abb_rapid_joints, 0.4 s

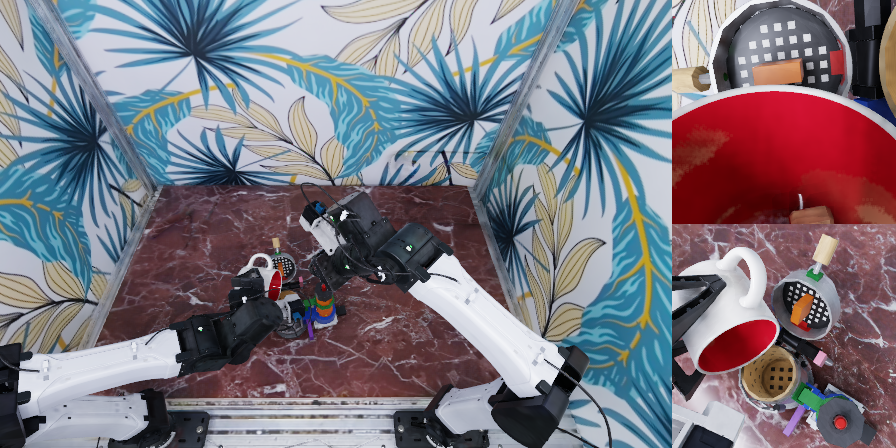R joints 45 79 91 -61 -8 5, 239 -40 312, 35 55 -76, 70 -69 -17, 29. L joints -63 69 43 -22 -53 48, 253 105 191, 89 0 -46, -46 0 -89, 83. Camera -109 -65 883, 62 -1 -78, 0 -100 1
T_ROB_R: MoveAbsJ [45.0,78.9,90.5,-61.1,-7.6,5.4], vmax, fine, tool0;
T_ROB_R: g_MoveTo 29.2;
T_ROB_L: MoveAbsJ [-62.8,69.4,43.2,-21.8,-53.3,48.5], vmax, fine, tool0;
T_ROB_L: g_MoveTo 83.0;

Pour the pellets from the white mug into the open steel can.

T_ROB_R: g_MoveTo 29.6;
T_ROB_L: MoveAbsJ [-62.3,71.4,44.3,-21.9,-53.4,56.2], vmax, fine, tool0;
T_ROB_L: g_MoveTo 69.7;
